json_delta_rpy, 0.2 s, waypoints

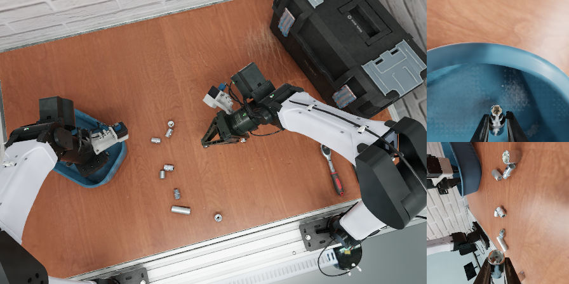R 295 -26 95, -15 83 -54, -1 -54 -84, 15. L 340 260 35, 1 -9 -100, -95 -32 2, 15. Camera 153 -1 768, 20 -6 -98, -25 -97 0

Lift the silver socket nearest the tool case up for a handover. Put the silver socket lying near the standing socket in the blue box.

{"right": {"position": {"x": -4.7, "y": 71.0, "z": 42.1}, "rotation": {"roll": 19.0, "pitch": -1.4, "yaw": -1.2}, "grip": 0.00}, "left": {"position": {"x": 7.7, "y": -0.3, "z": -5.9}, "rotation": {"roll": -1.8, "pitch": -1.2, "yaw": 0.0}, "grip": 0.00}}
